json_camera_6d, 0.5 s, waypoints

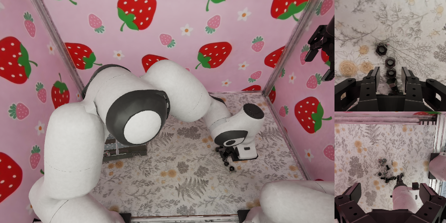R 437 -125 544, 3 64 76, 3 76 -65, 85. L 284 208 847, 2 64 77, -100 9 -4, 33. Camera 866, -2 -64 -77
{"right": {"position": [0.437, -0.125, 0.544], "rotation": [0.999, -0.043, 0.000, 0.033, 0.763, -0.645], "gripper": 0.085}, "left": {"position": [0.284, 0.208, 0.847], "rotation": [0.096, 0.761, -0.641, -0.995, 0.088, -0.045], "gripper": 0.033}}

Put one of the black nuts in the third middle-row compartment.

{"right": {"position": [0.437, -0.125, 0.543], "rotation": [0.999, -0.043, 0.000, 0.033, 0.764, -0.644], "gripper": 0.085}, "left": {"position": [0.287, 0.242, 0.888], "rotation": [0.124, 0.761, -0.637, -0.992, 0.110, -0.062], "gripper": 0.032}}
